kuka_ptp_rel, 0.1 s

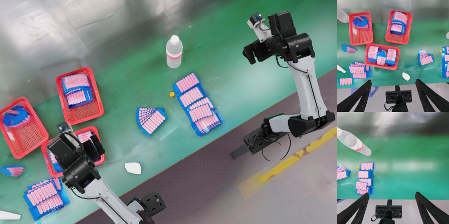R joints -12 77 98 -84 -7 -11, 278 -349 305, 46 3 -89, 1 -100 -2, 95. L joints 12 76 96 -84 7 12, 271 348 299, 45 -3 -89, -3 -100 2, 95. Camera -7 179 1427, 21 -12 -97, -51 -86 0

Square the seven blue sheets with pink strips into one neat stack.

L: PTP_REL {A1 -1.32, A2 -0.44, A3 -1.34, A4 0.79, A5 0.29, A6 2.26}
